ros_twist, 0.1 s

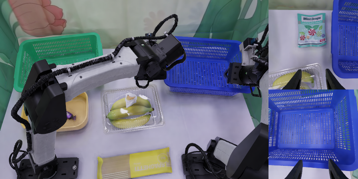R 269 -369 163, 55 3 -83, -11 -99 -11, 45. L 300 -79 160, 54 -9 -84, -5 -100 7, 44. Camera -128 -9 768, 50 -2 -87, -3 -100 0

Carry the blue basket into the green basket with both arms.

right_twist: {linear: {x: 0.031, y: -0.091, z: 0.000}, angular: {x: 0.02, y: -0.14, z: -0.04}}
right_gripper: {position: 0.045}
left_twist: {linear: {x: 0.046, y: -0.077, z: -0.011}, angular: {x: -0.02, y: -0.11, z: -0.06}}
left_gripper: {position: 0.045}
